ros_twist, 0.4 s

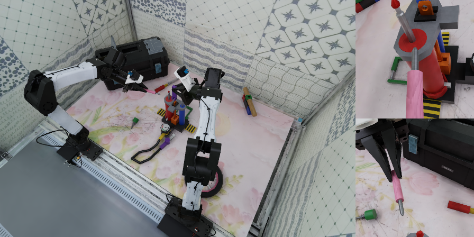R 362 -10 285, 1 93 -38, 100 -1 0, 12. L 336 151 209, 32 -80 -51, -94 -19 -29, 11. Camera -131 -339 964, 46 30 -84, 54 -84 0

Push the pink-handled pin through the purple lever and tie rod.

right_twist: {linear: {x: 0.000, y: 0.000, z: 0.000}, angular: {x: 0.00, y: 0.00, z: 0.00}}
right_gripper: {position: 0.000}
left_twist: {linear: {x: 0.029, y: -0.047, z: -0.001}, angular: {x: 0.04, y: -0.01, z: -0.23}}
left_gripper: {position: 0.000}
